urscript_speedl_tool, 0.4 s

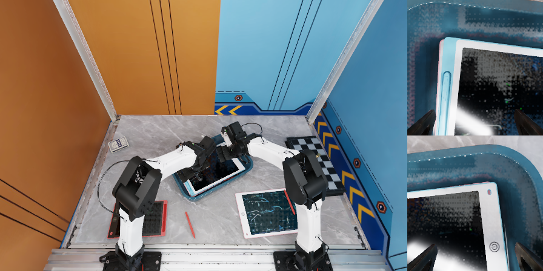R 119 815 572, -20 88 43, 92 2 39, 94. L -52 819 476, -15 94 31, 81 -6 58, 93. Camera 875, 0 77 64, 100 0 0

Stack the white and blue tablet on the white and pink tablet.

speedl(in_tool([0.000, -0.002, 0.002, 0.00, 0.00, 0.00]), a=5) # right
rq_move(0) # right
speedl(in_tool([0.000, -0.001, 0.002, 0.00, 0.00, 0.00]), a=5) # left
rq_move(3) # left
